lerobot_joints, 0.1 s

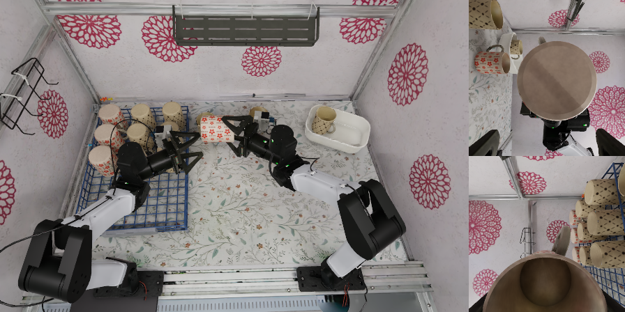R joints 30 96 54 39 -25 90, 391 2 264, 57 82 -3, -2 -2 -100, 81. L joints -13 80 36 42 48 -91, 336 90 256, 47 -88 -3, 3 -1 100, 91. Camera -104 0 913, 52 -2 -85, -3 -100 1
{"right_j1.pos": 29.7, "right_j2.pos": 95.6, "right_j3.pos": 54.1, "right_j4.pos": 39.1, "right_j5.pos": -25.3, "right_j6.pos": 89.8, "right_grip.pos": 88, "left_j1.pos": -13.3, "left_j2.pos": 80.1, "left_j3.pos": 36.2, "left_j4.pos": 41.6, "left_j5.pos": 47.8, "left_j6.pos": -90.6, "left_grip.pos": 99}

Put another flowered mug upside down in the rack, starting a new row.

{"right_j1.pos": 29.8, "right_j2.pos": 95.4, "right_j3.pos": 54.2, "right_j4.pos": 38.8, "right_j5.pos": -25.2, "right_j6.pos": 89.7, "right_grip.pos": 43, "left_j1.pos": -17.3, "left_j2.pos": 85.6, "left_j3.pos": 42.1, "left_j4.pos": 42.5, "left_j5.pos": 42.8, "left_j6.pos": -91.0, "left_grip.pos": 100}
